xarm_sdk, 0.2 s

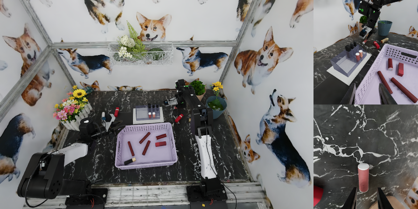R 561 -223 46, 31 4 -95, 94 13 31, 30. L 329 143 167, 52 -83 -19, -85 -53 2, 35. Camera -129 -44 889, 64 -2 -77, -3 -100 0
right.set_servo_cartesian([561.3, -223.1, 46.1, 162.0, 0.1, 98.1])
right.set_gripper_position(275)
left.set_servo_cartesian([329.3, 143.4, 167.4, 173.3, -78.7, -51.2])
left.set_gripper_position(323)

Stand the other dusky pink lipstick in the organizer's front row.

right.set_servo_cartesian([563.6, -222.3, 21.9, 163.1, 0.3, 97.6])
right.set_gripper_position(279)
left.set_servo_cartesian([329.4, 143.2, 167.6, 173.6, -78.6, -51.5])
left.set_gripper_position(321)
